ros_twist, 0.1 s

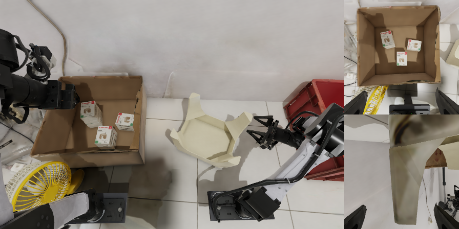R 329 -382 157, 54 82 -22, -80 57 18, 92. L 266 304 465, 45 0 -89, -1 -100 0, 92. Camera -20 2 882, 49 -2 -87, -2 -100 1

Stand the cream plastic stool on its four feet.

right_twist: {linear: {x: -0.004, y: 0.005, z: -0.027}, angular: {x: 0.00, y: 0.10, z: 0.02}}
right_gripper: {position: 0.092}
left_twist: {linear: {x: 0.000, y: 0.000, z: 0.000}, angular: {x: 0.00, y: 0.00, z: 0.00}}
left_gripper: {position: 0.092}
